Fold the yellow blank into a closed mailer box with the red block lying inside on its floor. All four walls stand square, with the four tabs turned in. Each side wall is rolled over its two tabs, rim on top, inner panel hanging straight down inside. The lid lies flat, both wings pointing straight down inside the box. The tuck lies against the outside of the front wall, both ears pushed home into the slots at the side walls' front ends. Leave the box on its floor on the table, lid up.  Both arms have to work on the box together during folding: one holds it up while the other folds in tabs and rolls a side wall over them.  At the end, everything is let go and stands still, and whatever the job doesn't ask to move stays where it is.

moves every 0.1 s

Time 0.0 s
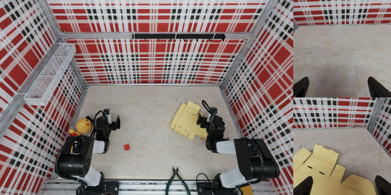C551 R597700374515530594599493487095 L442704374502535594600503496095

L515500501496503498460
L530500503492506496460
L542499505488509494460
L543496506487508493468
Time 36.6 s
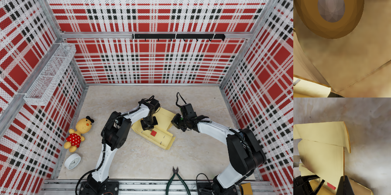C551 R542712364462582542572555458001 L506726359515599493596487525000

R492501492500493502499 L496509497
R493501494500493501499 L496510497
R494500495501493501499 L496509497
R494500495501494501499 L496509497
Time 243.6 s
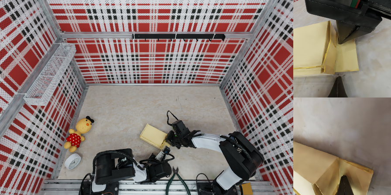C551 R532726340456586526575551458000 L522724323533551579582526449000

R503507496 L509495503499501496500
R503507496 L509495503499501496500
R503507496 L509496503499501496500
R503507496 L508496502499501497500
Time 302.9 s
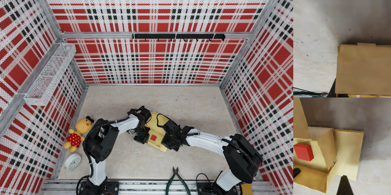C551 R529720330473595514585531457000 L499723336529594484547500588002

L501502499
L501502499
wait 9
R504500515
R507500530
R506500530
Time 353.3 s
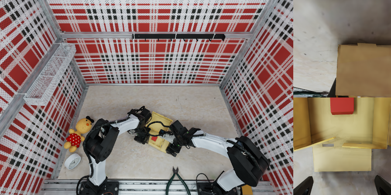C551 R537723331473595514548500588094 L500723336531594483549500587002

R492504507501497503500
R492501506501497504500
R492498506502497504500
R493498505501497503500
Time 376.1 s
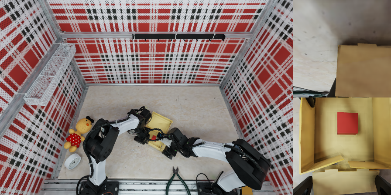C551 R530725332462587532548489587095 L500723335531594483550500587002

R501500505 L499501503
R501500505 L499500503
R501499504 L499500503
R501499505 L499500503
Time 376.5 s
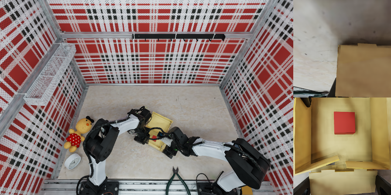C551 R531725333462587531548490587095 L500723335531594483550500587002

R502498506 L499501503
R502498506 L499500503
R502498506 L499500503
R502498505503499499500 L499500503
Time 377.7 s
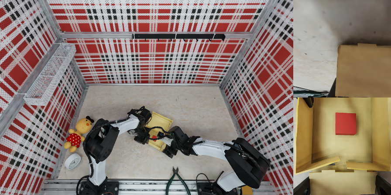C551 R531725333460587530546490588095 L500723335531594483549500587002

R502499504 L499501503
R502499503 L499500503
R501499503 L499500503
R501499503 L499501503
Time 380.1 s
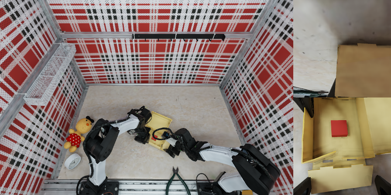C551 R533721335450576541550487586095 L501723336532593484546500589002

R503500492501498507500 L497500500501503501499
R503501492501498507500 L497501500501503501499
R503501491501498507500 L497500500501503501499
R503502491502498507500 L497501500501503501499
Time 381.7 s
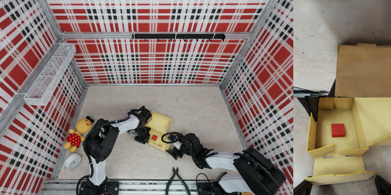C551 R536720333439564547552487585095 L501723336532593484546500589002

R499503494 L497501500
R499503495 L498500500
R498502495 L497500500
R498502496 L497501500
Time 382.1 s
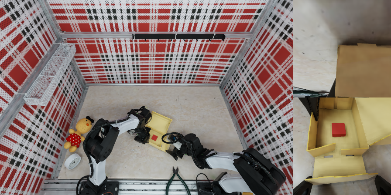C551 R536720333439563547552487585095 L501723336532593484546500589002

R498502496 L497501500
R499502496 L498500500
R499502497 L498501500
R499502497 L498500500
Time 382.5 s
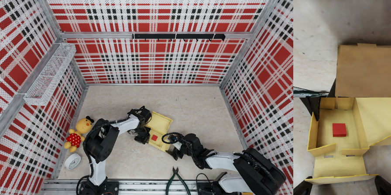C551 R536721332438563546551488585095 L501723336532593484547500588002

R499501498 L498501500
R499501498 L498501500
R500501498 L498501501
R500501498 L498500500
L498500501
L498501501
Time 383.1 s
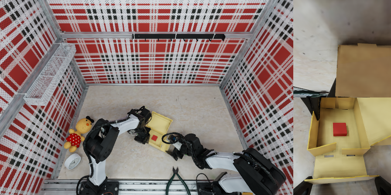C551 R536721332438564546551489585095 L501723336531593483548500588002

L498501501
L498500501
L498501501
L498500501
L498500501
R502498499 L498500501
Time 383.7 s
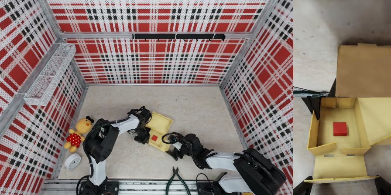C551 R536721332438564545551489585095 L500723336531593483548500588002

R504495497 L498500501
R506493496 L498500501
R506493495 L498501501
R510489493 L498500501
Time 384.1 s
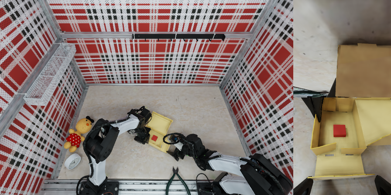C551 R537718331438563547552488585095 L500723336531593483548499587002

R514484490 L498500501
R512484492494498494500 L498500501
R508491493487496488500 L498501501
R504497495481495484500 L498501501
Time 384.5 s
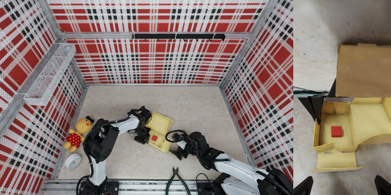C551 R540711331441567545552489585095 L500723336531593483549499587002

R503498495479495483500 L498501501
R506501491478495482500 L498501501
R507502489477495481500 L498500502
R506504489482504486500 L498501501
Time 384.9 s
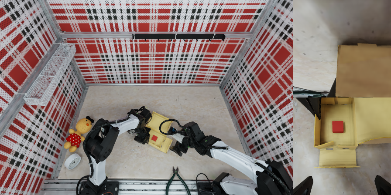C551 R540708332451582531549497587095 L500723336531593483549499587002

R503506490487512491500 L498501502
R502508490490520494500 L498500502
R498505496492525497500 L499500502
R497502502494529498500 L499501502
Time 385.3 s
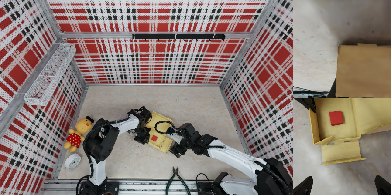C551 R540710328461587530562501578095 L500723336531593483549499587002

R496500505495531499500 L499500502
R495499507496531500500 L499500502
R495498508497532500500 L499501502
R495498507497532500500 L499500502
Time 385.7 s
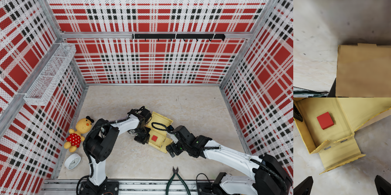C551 R538710328471589535581503558095 L500723336531593483549499587002

R495498507497532499500 L499500502
R496498506498532499500 L499500502
R497499506498532499500 L499501502
R498500505498532499500 L499500502
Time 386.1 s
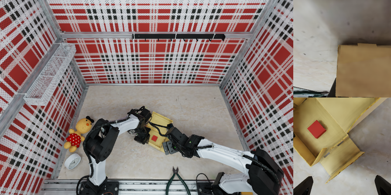C551 R536710329482590539594504533095 L500723336531593483549499587002

R498500505497532498500 L499500502
R498500504497532498500 L499500502
R498500503498532498500 L499501502500498502499
R500501502498532497500 L499500502500498502499
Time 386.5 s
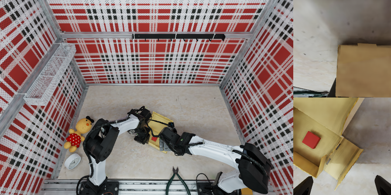C551 R533710330494591540600505504095 L500723335531593483550499587002

R501501501498531497500 L499500502501497502499
R501501501497531496500 L499500502500497502499
R502501501497531496500 L499500502500497502499
R501502500497531496500 L499500502500497502499
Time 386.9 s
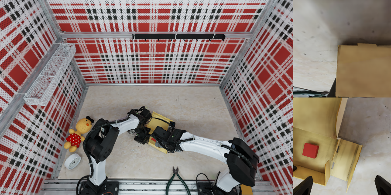C551 R530710331505593537597505475095 L500723335531593483550499587002

R503502498497531495500 L499500502501497502499
R505502497498522495500 L499500503501497502499
R508502497499514495500 L499500503501497502499
R509502497499507494500 L499501502500497502499
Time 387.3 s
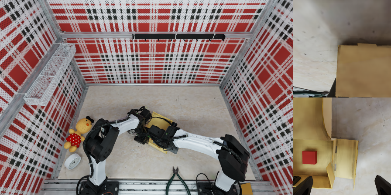C551 R529710330512593533589504456095 L500723335531594483550499587002

R508501499499503494500 L499500503501497502499
R506501500500502495500 L499500502501497502499
R504501501500501495500 L499500503501497502499
R503501501500500496500 L499500503501497501499
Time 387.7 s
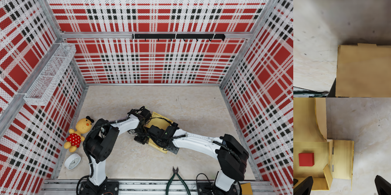C551 R531710330515593533588502453095 L500723335531594483550500587002

R502501500500500497500 L499500503501497502499
R502500499 L499500503501497502499
L499500503501497501499
L499500503501497501499
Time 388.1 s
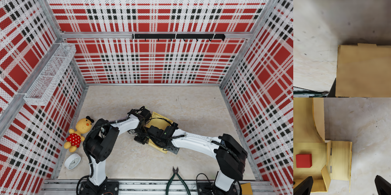C551 R531710330518593533588500453095 L500723335531594483550500587002

L499500503501497502499
L499500503501497502499
R495506498500502500500 L499500503501497501499
R490511496500504500500 L499500503501497501499
R491519496500504500500 L499500503501497502499
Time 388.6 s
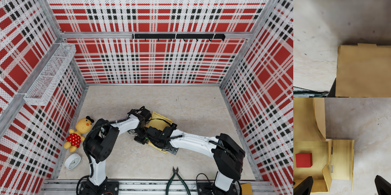C551 R530712329519593532588499452095 L500723335531594483550500587002

R495523498500503501500 L499500503501497502499
R499524501 L499500503501497501499
R501527500 L499500503501497501499
R505522498 L499500503501497501499
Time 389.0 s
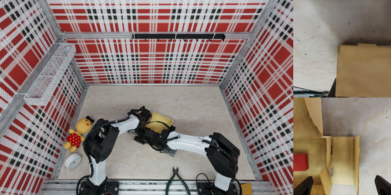C551 R529718329519593532587499451095 L500723335531594483550500587002

R508515497 L499501503501497502499
R511507496 L499500503501497502499
R512503495 L499500503501497501499
R512499495 L499500503501497501499
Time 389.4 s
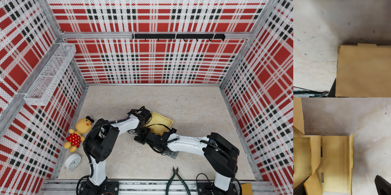C551 R532722327521593531587497451095 L500723335531594483550500587002

R512496495501500503500 L499500503501497501499
R508495497501500503500 L499500503501497502499
R505497498 L499500503501497502499
R499498504 L499500503501497501499
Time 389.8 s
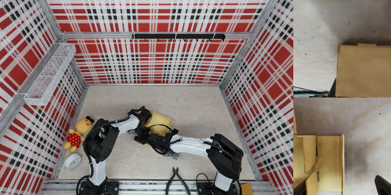C551 R533722326520593532587498451095 L500723335531594483550500587002

R496498509 L499500503501497501499
R499498513 L499500503501497501499
R502499518 L499500503501497501499
R507501518 L499500503501497501499
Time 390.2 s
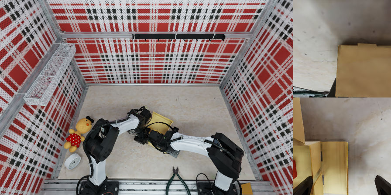C551 R534721329519593532586500449095 L500723335531594483550500587002

R508502518 L499500503501497501499
R507502512 L499501503501497502499
R505502505 L499500503501497501499
R505502500 L499500503501497501499
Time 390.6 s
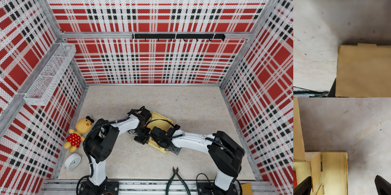C551 R536721333519593532586500449095 L500723335531594483550500587002

R507502497 L499500503501497501499
R507502497 L499500503501497502499
R505500499 L499500503501497501499
R499495500 L499500503501497501499
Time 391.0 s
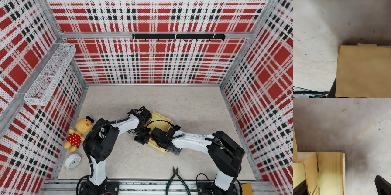C551 R537722332520593531586498450095 L500723335531594483550500587002

R495491500 L499500503501497501499
R495484499 L499500503501497501499
R495477498 L499500503501497501499
R497473495 L499500503501497502499
R499471493 L499500503501497501499
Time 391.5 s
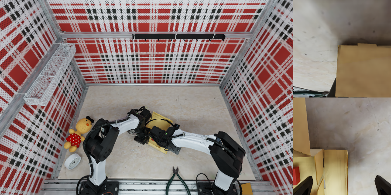C551 R535717332520593532587499450095 L500723335531594483550500587002

R501477493502500501460 L499500503501497501499
R502484492503501500460 L499500503501497501499
R503491492504501499460 L499500503501497501499
R503494493504501498476 L499500503501497501499
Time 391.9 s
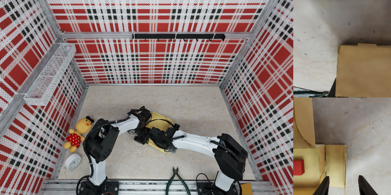C551 R534714330520592534587499451040 L500723335531594483550500587002

R504494496504501499487 L499500503501497501499
R505495497 L499500503501497501499
R505496499 L499500503501497502499
R505496499 L500500503501497501499
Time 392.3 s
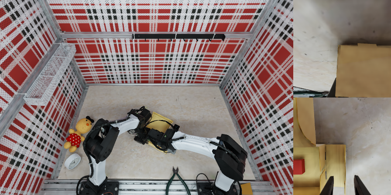C551 R534713329522591536587499450032 L500723335531594483550500587002

R505496498 L499500503501497501499
R505496498 L499500503501497501499
R504497498 L499500503501497501499
R503499498 L500500503501497501499
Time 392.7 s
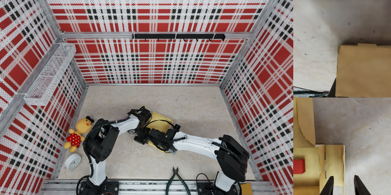C551 R535712329521591536587500450032 L500723335531594483550500587002

R502500499 L499500503501497501499
L499500503501497501499
L499500503501497502499
L499500503501497501499
L499500503501497501499
L499500503501497501514
